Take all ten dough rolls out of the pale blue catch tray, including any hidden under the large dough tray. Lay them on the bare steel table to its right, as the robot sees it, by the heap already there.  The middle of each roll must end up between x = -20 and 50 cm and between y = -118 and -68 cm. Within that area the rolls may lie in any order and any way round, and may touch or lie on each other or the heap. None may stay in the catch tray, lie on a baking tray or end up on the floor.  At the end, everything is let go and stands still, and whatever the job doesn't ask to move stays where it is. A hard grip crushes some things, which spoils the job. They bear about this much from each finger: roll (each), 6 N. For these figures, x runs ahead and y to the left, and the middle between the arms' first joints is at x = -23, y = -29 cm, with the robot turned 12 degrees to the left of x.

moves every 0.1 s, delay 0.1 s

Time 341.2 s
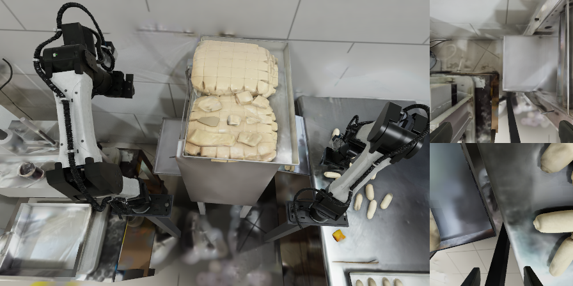C562 R617735345481598500593518469037 L424637369501589545600501496094

R464489521501503507500
R466491520501504507500
R465494518500504508500
R463495519499504507500
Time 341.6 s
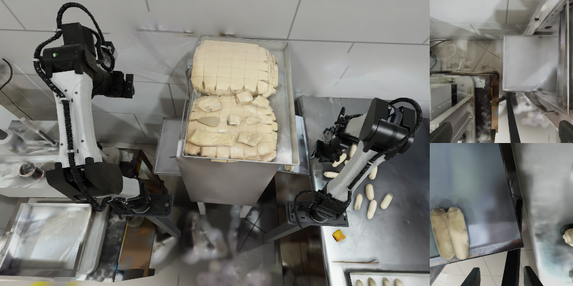C562 R608733353480598502593520470037 L424637369501589545600501496094

R462500517499502507500
R468504512498504507500
R474506509498504506500
R479504510500504505500
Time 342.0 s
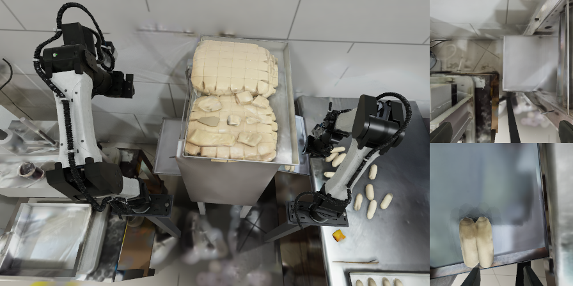C562 R600735358477597501593522470037 L424637369501589545600501496094

R483503510502503505500
R486504508502503504500
R488505506502502504500
R488504505501502504500
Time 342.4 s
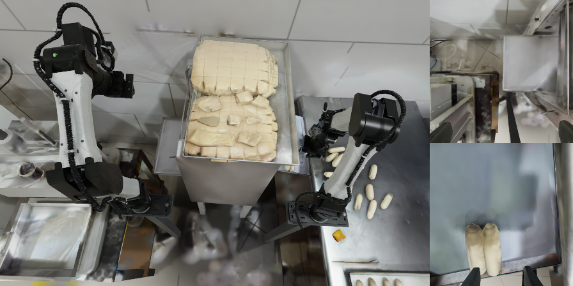C562 R597737360476597501592523469037 L424637369501589545600501496094

R489501505501501504500
R489499504501501504500
R490498504502501504500
R490497504502501504500
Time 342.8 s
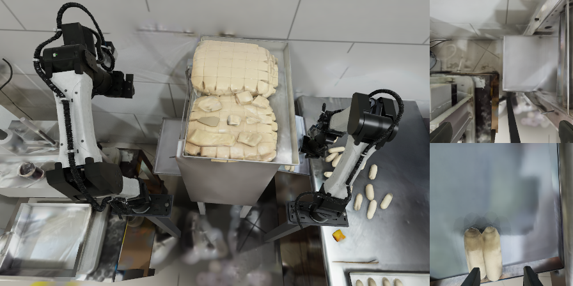C562 R597738360476597501592523469037 L424637369501589545600501496094

R490497503501501504500
R490497502501501504500
R491500502501501504500
R493504501
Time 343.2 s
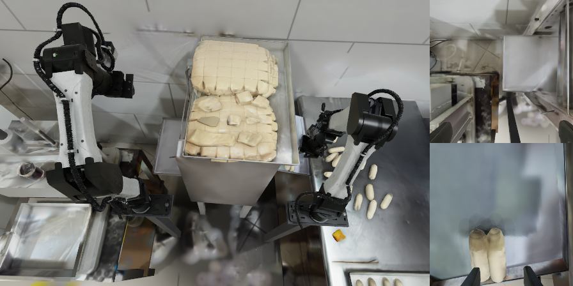C562 R595738361474597502592525468037 L424637369501589545600501496094

R495506500
R496506498
R497504497
R498502497
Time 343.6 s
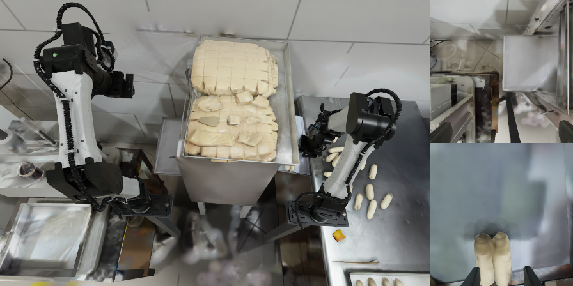C562 R594739362473596503591527468037 L424637369501589545600501496094

R498502496
R498502496
R499502496
R499502495
R499502496
R500501497
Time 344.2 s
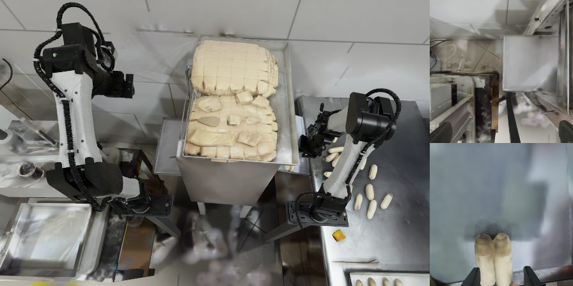C562 R594740361472596503591527468037 L424637369501589545600501496094

hold
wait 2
R501494493
R502488486
R503485481
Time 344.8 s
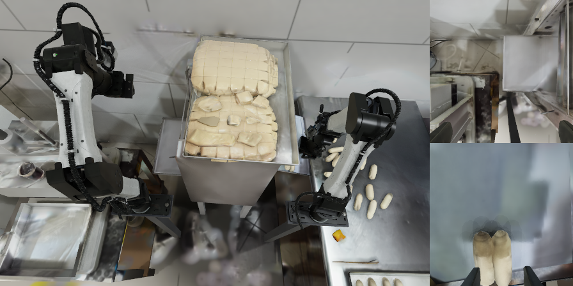C562 R593740359472596501591527468037 L424637369501589545600501496094

R504481485502500498500
R506481490504499498500
R506485493503499498500
R506493497502499498493
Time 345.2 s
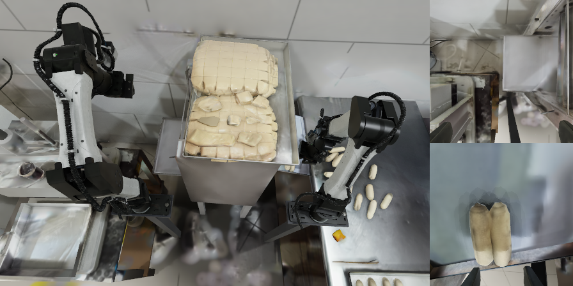C562 R592738353472596500591527467037 L424637369501589545600501496094

R505498501502499498493
R504501502502499498500
R504502502502499498500
R504501502
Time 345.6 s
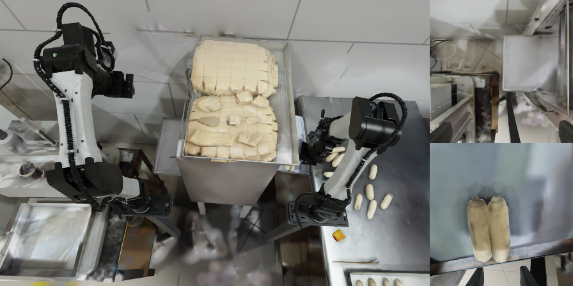C562 R592737352472596501591527467031 L424637369501589545600501496094

R504501502
R504500501
R504500501
R504501500
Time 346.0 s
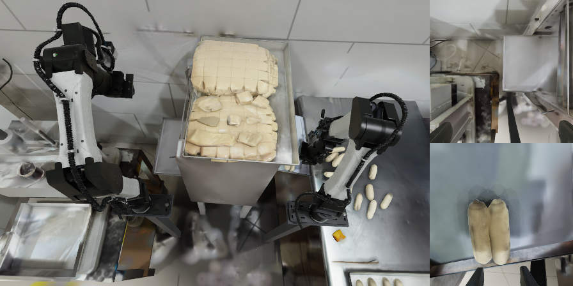C562 R592738352472596502591527468031 L424637369501589545600501496094

R504500500
R503503500
R502506500
R501508500
R501506500
R502503500
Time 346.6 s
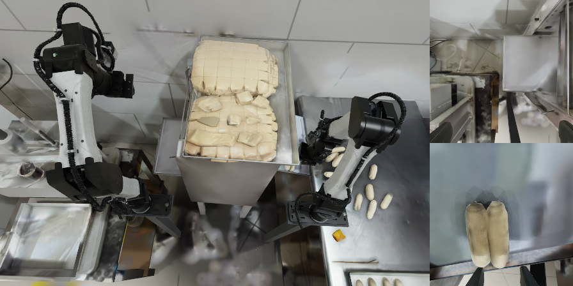C562 R592739352472596502591527468031 L424637369501589545600501496094

R502501501
R502501500
R502501500
R502500500
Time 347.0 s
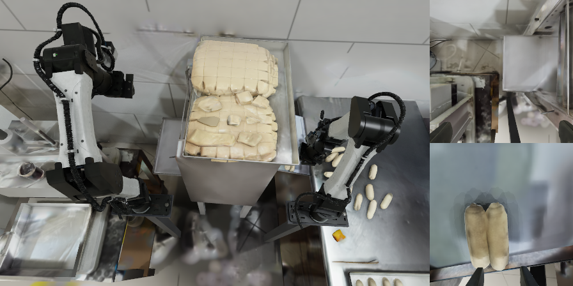C562 R592739352472596502591527468031 L424637369501589545600501496094

hold
hold
hold
hold
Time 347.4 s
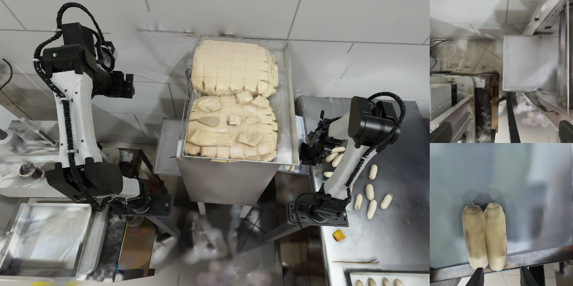C562 R593740352473596502591526468031 L424637369501589545600501496094

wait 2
R499505500
R498510499
R497515498499499501500
R495517497
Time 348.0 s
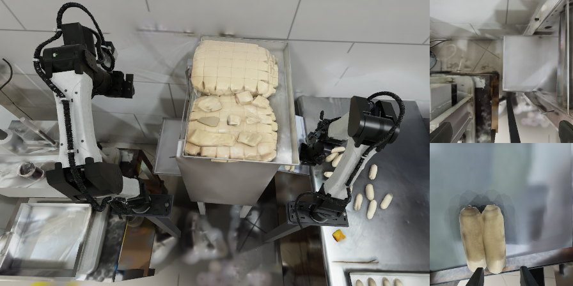C562 R593741352473596502591526468031 L424637369501589545600501496094

R495516500
R494515503
R494514504
R494513504
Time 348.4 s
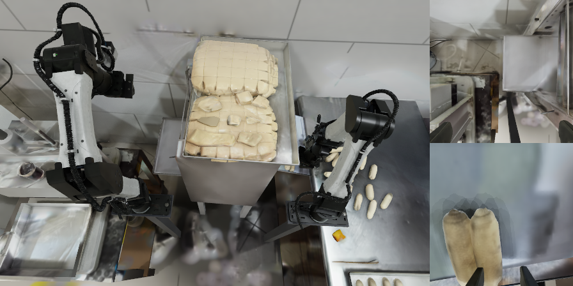C562 R592746351473596500591526468031 L424637369501589545600501496094

R494512504
R494513502
R493512503
R493512503
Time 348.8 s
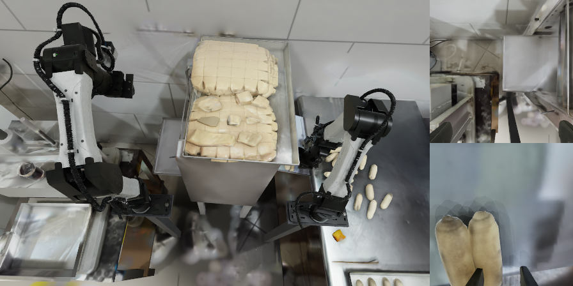C562 R592748351473596500591526468031 L424637369501589545600501496094

R493512500
R492511498499499500500
R492511498
R493511498
R493511499
R493511499
R493511499500498500488
R493511499500498500488
R494511498499499500493
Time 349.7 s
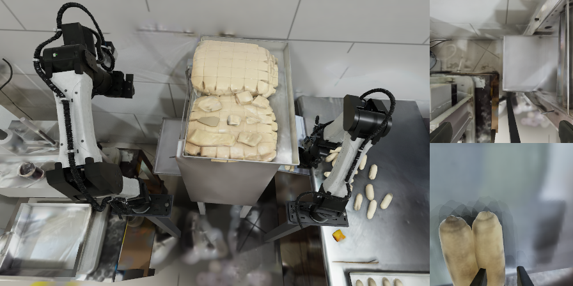C562 R591748351472596500591527468023 L424637369501589545600501496094

R496510497
R497509497
R497509497
R497509497
R497509497
R498505497
R499502497
R501492496
R504483497
R506475497
R507468497
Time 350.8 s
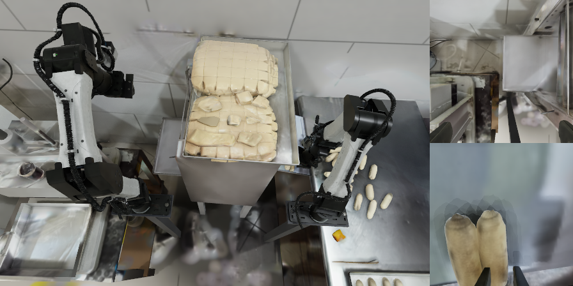C562 R591747351472596501591526469020 L424637369501589545600501496094

R504474496
R503484493
R501492492497499501500
R501493494
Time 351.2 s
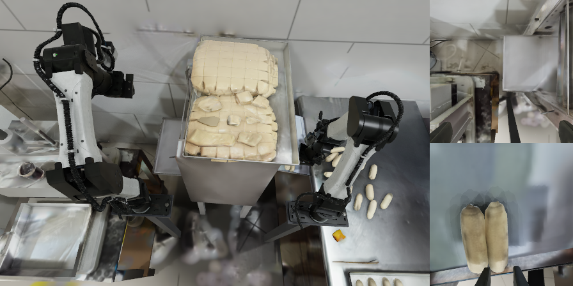C562 R592741352473596501592526469020 L424637369501589545600501496094

R501494495
R501494496
R500494498
R500495500
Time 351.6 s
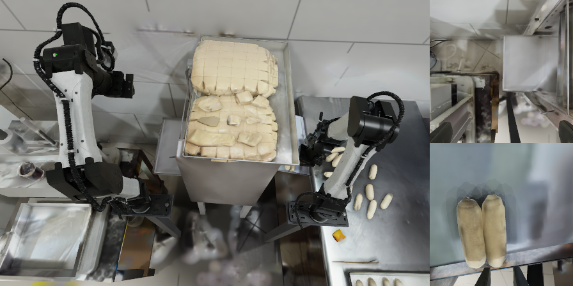C562 R592740350473596499592526469020 L424637369501589545600501496094

R500497501
hold
hold
hold
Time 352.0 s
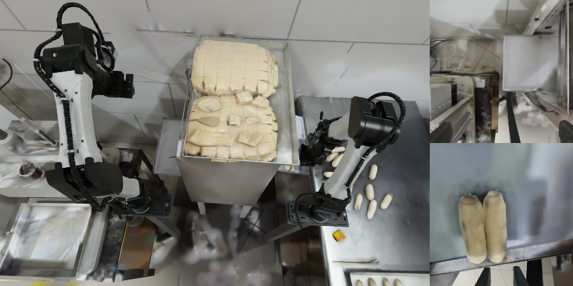C562 R592740350473596499592526470020 L424637369501589545600501496094

hold
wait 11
R500504506502500500511
R500509510504500499511
R499514510505500499507
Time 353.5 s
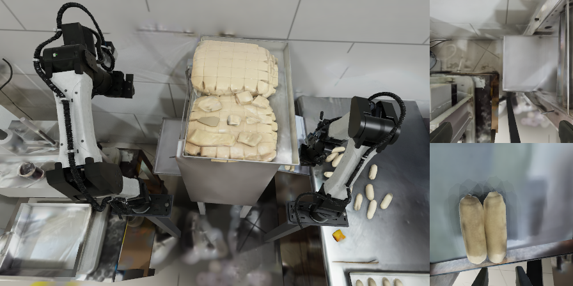C562 R592739351473596499592526470027 L424637369501589545600501496094

R498518509504499500500
R496522504
R495523501
R494521503
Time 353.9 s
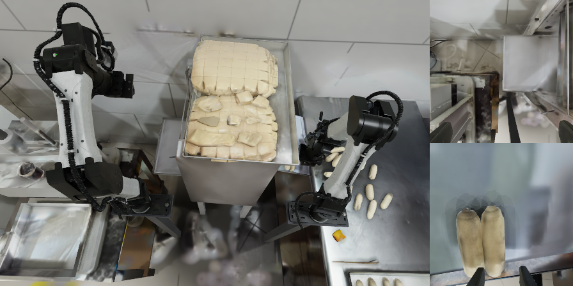C562 R593743352474596502592526470030 L424637369501589545600501496094

R494520504
R493518503
R493517503
R493514502
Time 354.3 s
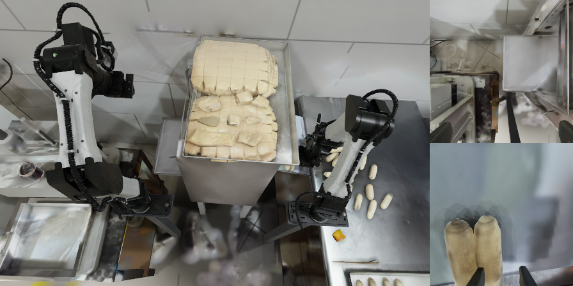C562 R593747353474596502592526471030 L424637369501589545600501496094

R493513501
R493512499
R493511496499500501500
R493510496
